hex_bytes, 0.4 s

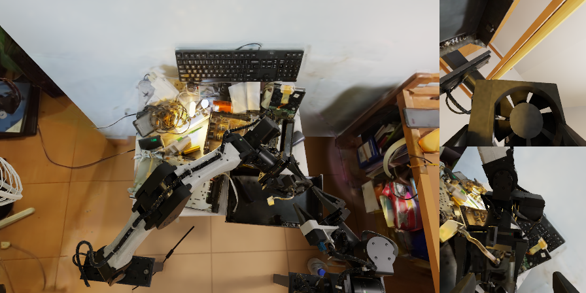R 231 690 149, -60 6 80, 52 -73 44, 66. L 225 778 206, 76 27 -59, 59 -66 46, 74. Camera 926, 2 92 39, 100 -2 0

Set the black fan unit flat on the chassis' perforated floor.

8028058018008008004C37B58457D37DC7EB835A57
